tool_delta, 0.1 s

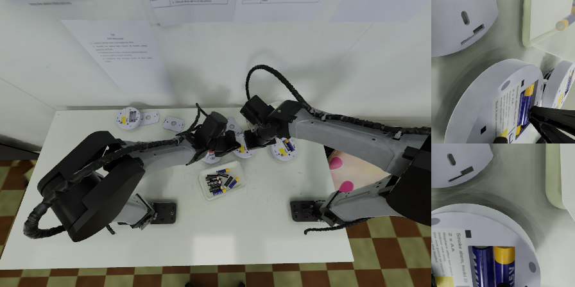R 150 576 203, -8 99 6, 98 7 21, 0. L 94 578 198, 75 64 15, 62 -76 18, 0. Camera 627, 1 94 34, 100 -1 0

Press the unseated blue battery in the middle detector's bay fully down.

R505497474500500500500 L502510485498501501500
